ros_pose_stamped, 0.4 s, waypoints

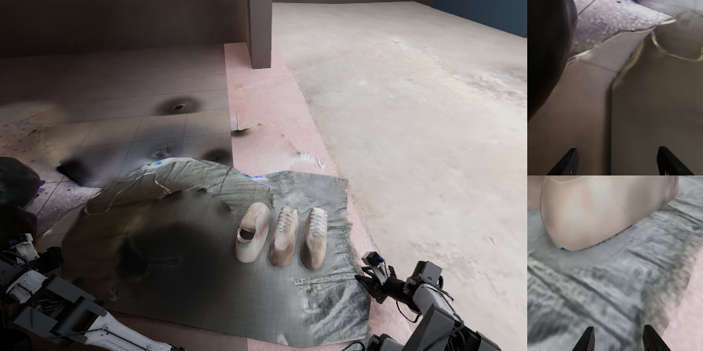R 235 -285 65, 62 48 -62, 62 -79 1, 38. L 339 794 86, 74 40 -54, 49 -87 2, 60. Camera -48 53 856, 69 -3 -72, -4 -100 0
right_pose: {position: {x: 0.2347, y: -0.2852, z: 0.0655}, orientation: {x: -0.849, y: -0.295, z: -0.415, w: 0.139}}
right_gripper: {position: 0.0383}
left_pose: {position: {x: 0.3391, y: 0.7941, z: 0.0858}, orientation: {x: -0.849, y: -0.226, z: -0.465, w: 0.111}}
left_gripper: {position: 0.0603}

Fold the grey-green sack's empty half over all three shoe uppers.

right_pose: {position: {x: 0.2319, y: -0.2834, z: 0.0420}, orientation: {x: -0.853, y: -0.288, z: -0.412, w: 0.143}}
right_gripper: {position: 0.0378}
left_pose: {position: {x: 0.3445, y: 0.8000, z: 0.0205}, orientation: {x: -0.852, y: -0.228, z: -0.458, w: 0.112}}
left_gripper: {position: 0.0598}
